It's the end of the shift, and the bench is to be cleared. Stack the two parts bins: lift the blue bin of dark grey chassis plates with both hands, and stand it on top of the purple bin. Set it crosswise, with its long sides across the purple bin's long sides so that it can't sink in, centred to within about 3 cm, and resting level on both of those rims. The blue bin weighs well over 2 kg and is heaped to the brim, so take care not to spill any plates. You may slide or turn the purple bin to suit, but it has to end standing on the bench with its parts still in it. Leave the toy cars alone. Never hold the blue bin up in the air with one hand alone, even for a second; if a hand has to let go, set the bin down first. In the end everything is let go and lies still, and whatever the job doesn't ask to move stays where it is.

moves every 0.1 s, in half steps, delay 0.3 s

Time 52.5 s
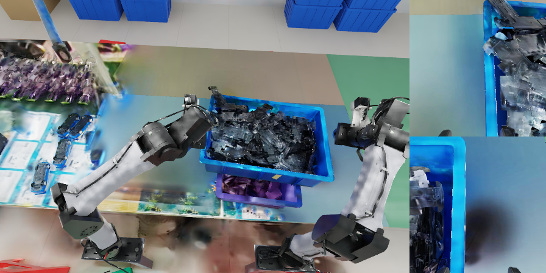C558 R612660355513579560598497482044 L489652353521566572598488482038

R479496486499494510500 L462568486485490535500
R476494488499494510500 L462568486485490535500
R478494490501494511500 L464566489485490533500
R478494490501494511500 L464566489485488533500
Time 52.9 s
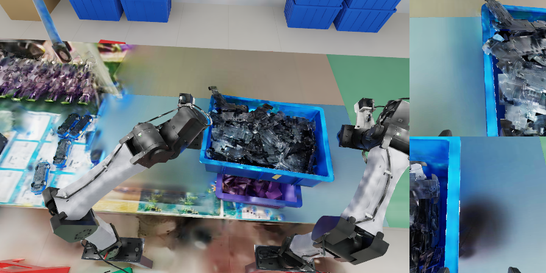C558 R613659352514580559598496482044 L488649351524565572597487480038

R480494491501494511500 L464566489485488533500
R478492490501494511500 L462566488485488533500
R478494490501496511500 L464566489485488533500
R477492492501494511500 L463564491485488533500
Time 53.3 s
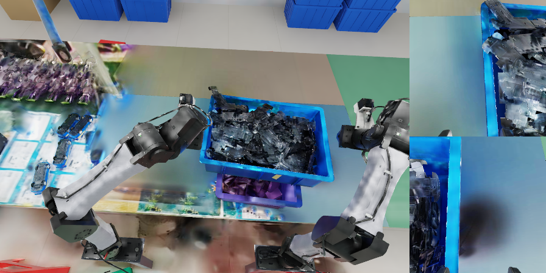C558 R613659352514580558598496482044 L488649351524566572597487480038

R477492492501494511500 L463564491486488531500
R477492492501496511500 L463564491488488532500
R477494492501496511500 L463564491488488532500
R477494492501496511500 L463564491488488532500
R477494492501496511500 L463564491488488532500
R477494492501496511500 L463564491488488532500
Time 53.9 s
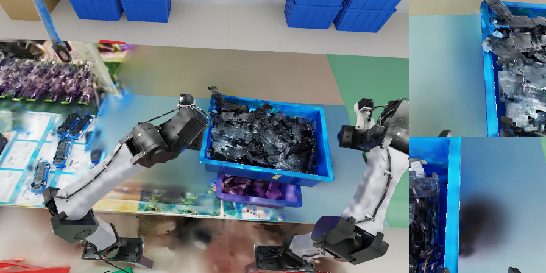C558 R613659352514580558598495483044 L488650351524566571597487479038

R477494492501496511500 L463562491488486532500
R479494493501496511500 L463556492488486530500
R485494496502496509500 L466544495491488527500
R490498498500498506500 L470540496492488523500
R494500499 L472540497492488523500
L473538499492488523500
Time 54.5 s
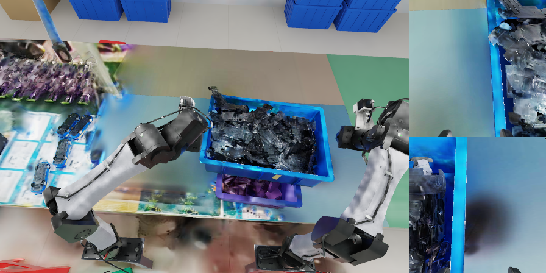C558 R611658351511580559599498484044 L486652350521569570598491480038

L473538499492488523500
L473538499495488521500
L475536500495488521500
L475536500495488521500
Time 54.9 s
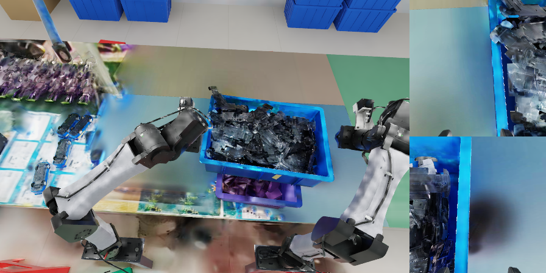C558 R610658350510580559599499485044 L486653350520569569598491480038

L475536500495488521500
L475536500495490521500
R502504500 L478536498493490521500
R501504502 L478536498493490521500
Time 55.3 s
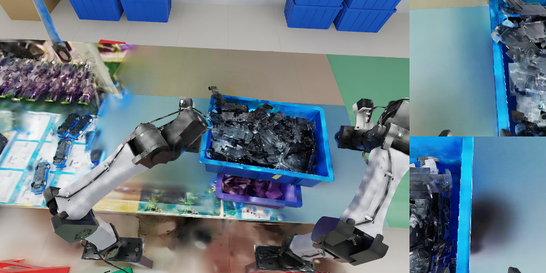C558 R610657350509580559599500485044 L486653350520569570598492481038

R501504502 L478536498493490519500
L478536498493490521500
R501504502 L478536498493490521500
R501504502 L478536498493490521500
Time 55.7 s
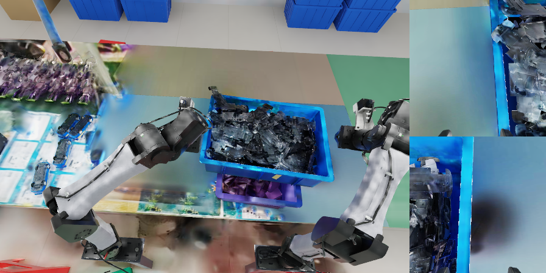C558 R610657350509580559599500485044 L486653350520569570598492481038

L478536498493490521500
L478536498493490521500
L480532499495490519500
L484526498496492515500
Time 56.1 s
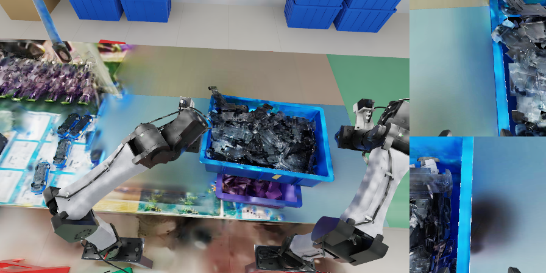C558 R610657350509580559599500485044 L485653350519569570598492481038

L486514497498496510500
L489508495499498506500
L491508494499498506500
L491508494499498506500
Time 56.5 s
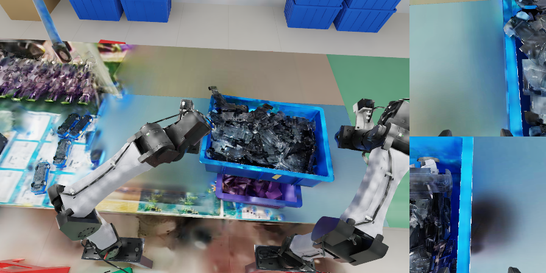C558 R610657350509580559599500485044 L484656351512571569599498485038

L491508494
L493508494497500505500
L493508494497500505500
L493508494
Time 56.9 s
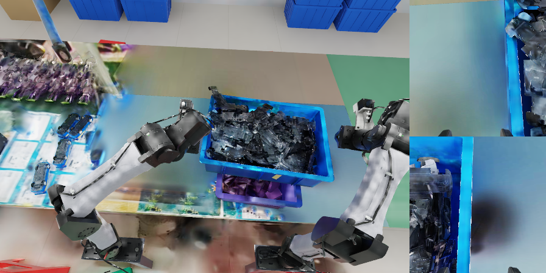C558 R610657350509580559599500485044 L484656351512571569599498485038

L495506495
L495506495
L495506495
L497506495
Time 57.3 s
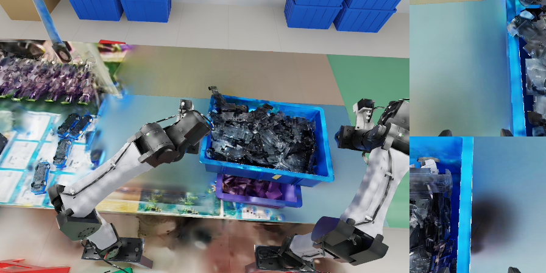C558 R610657350509580559599500485044 L483656351511572569599499485038

L497506495
L497506495
L497506495
L497506495
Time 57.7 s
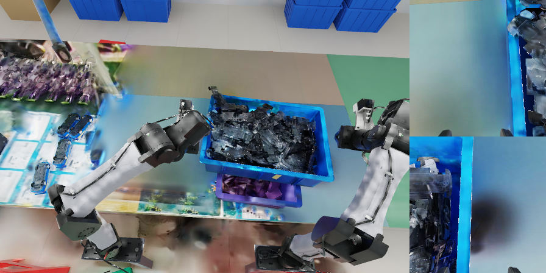C558 R610658350509580559599500485044 L483657351511572569599499485038

L497506495
L497506495
L497506497
L497504497
L498504500
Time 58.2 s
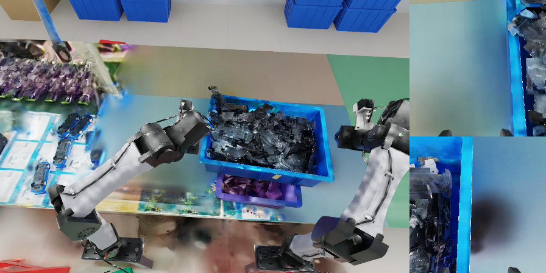C558 R610658350509580559599500485044 L483657350511572569599499485038

hold
hold
hold
hold
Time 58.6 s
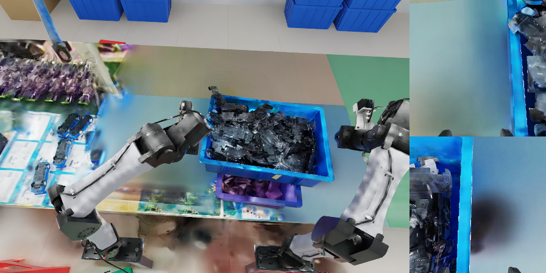C558 R610658350509580559599500485044 L483657350511572568599500485038

hold
hold
hold
hold
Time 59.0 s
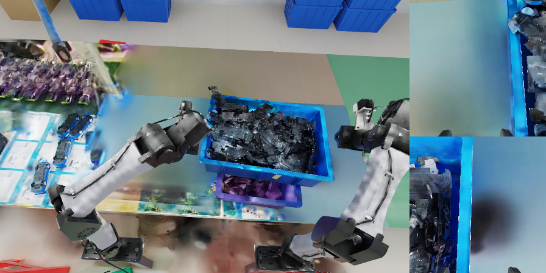C558 R610658350509580559599500485044 L483657350511572568599500485038

done
